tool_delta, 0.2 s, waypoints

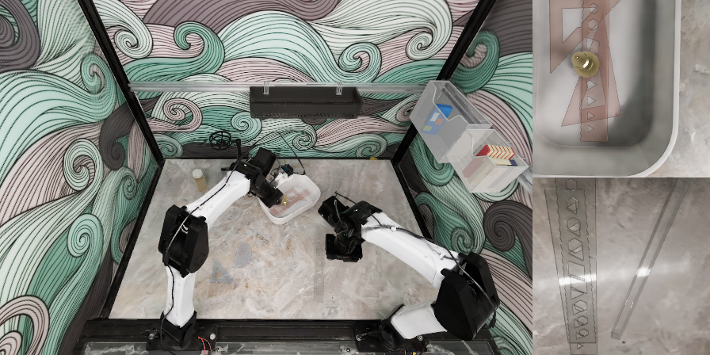R 224 770 322, 1 100 0, 99 -1 -14, 43. L 28 730 527, 39 88 27, 59 -1 -81, 41. Camera 884, 0 76 65, 100 0 0

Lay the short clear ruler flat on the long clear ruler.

done
